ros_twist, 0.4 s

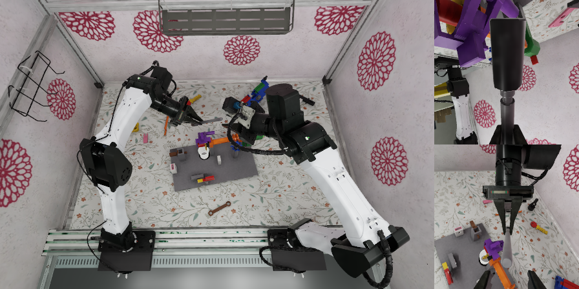R 298 -60 363, 44 76 -48, 90 -36 26, 28. L 372 34 238, -19 -83 -53, 89 -37 26, 9. Camera -42 -35 905, 44 1 -90, -1 -100 -2

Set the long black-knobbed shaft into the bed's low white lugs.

right_twist: {linear: {x: 0.000, y: 0.000, z: 0.000}, angular: {x: 0.00, y: 0.00, z: 0.00}}
right_gripper: {position: 0.028}
left_twist: {linear: {x: 0.001, y: 0.001, z: -0.001}, angular: {x: 0.00, y: 0.01, z: 0.00}}
left_gripper: {position: 0.000}
